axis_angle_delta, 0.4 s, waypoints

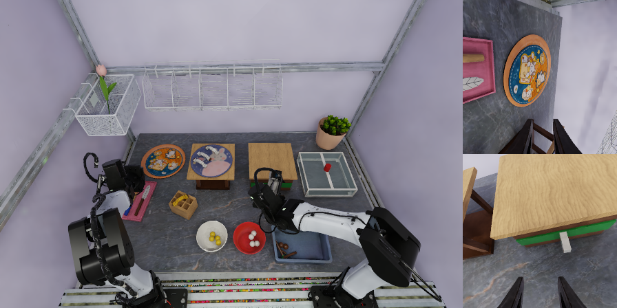R 335 -76 118, 79 0 -62, -16 -97 -21, 36. L 433 415 141, 84 0 -55, 55 1 84, 22. Camera -113 52 887, 64 0 -77, -2 -100 -1

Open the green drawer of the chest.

right position: -0.2 -3.8 -3.5; rotation: -0.80 0.33 0.50 15.1; gripper: 3.6
left gripper: 2.2
